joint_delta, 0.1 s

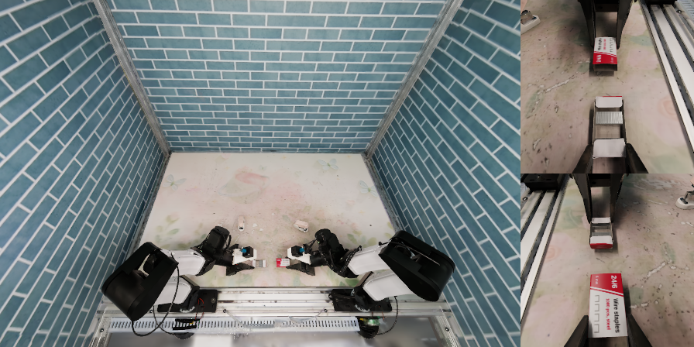R joints 40 83 7 33 -39 -31, 127 -60 23, 3 85 -52, 100 -3 0, 31. L joints -31 76 8 16 45 42, 125 88 22, -1 -83 -56, -100 1 0, 28. Camera -133 65 884, 63 -1 -77, -1 -100 1

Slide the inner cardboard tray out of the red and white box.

R475471486443479463497 L509495492489506505499
